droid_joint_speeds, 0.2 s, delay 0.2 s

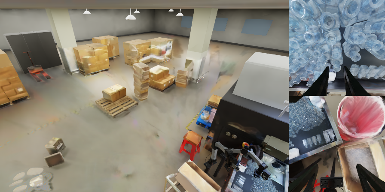R joints -13 78 99 -83 -5 -11, 280 -241 309, 47 -2 -88, -1 -100 1, 92. L joints -3 131 119 -79 0 -24, 438 169 88, -2 0 -100, 36 -93 -1, 35. Camera 671 -1676 2077, -76 36 -54, 43 90 0

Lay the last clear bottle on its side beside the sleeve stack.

[0.00, 0.00, 0.00, 0.00, 0.00, 0.00, 0.00, 0.00, 0.02, 0.00, 0.03, 0.00, 0.00, 0.62]
